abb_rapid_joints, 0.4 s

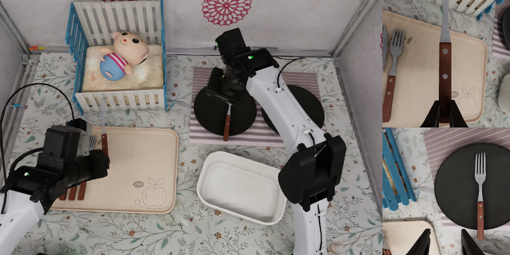R joints 22 129 125 -65 -4 40, 476 -98 149, 32 21 -92, -24 -92 -29, 40. L joints -14 66 45 -37 9 -26, 275 208 131, 48 -27 -83, 7 -94 35, 14. Camera 5 0 858, 45 -3 -89, -1 -100 3
T_ROB_R: MoveAbsJ [21.6,128.8,125.1,-65.1,-4.4,39.8], vmax, fine, tool0;
T_ROB_R: g_MoveTo 40.2;
T_ROB_L: MoveAbsJ [-13.7,65.8,44.9,-36.8,8.9,-26.5], vmax, fine, tool0;
T_ROB_L: g_MoveTo 14.1;

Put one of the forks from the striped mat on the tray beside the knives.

T_ROB_R: MoveAbsJ [21.3,133.9,127.9,-77.7,5.1,32.4], vmax, fine, tool0;
T_ROB_R: g_MoveTo 41.2;
T_ROB_L: MoveAbsJ [-11.7,64.6,46.7,-54.5,-1.4,-11.2], vmax, fine, tool0;
T_ROB_L: g_MoveTo 0.0;
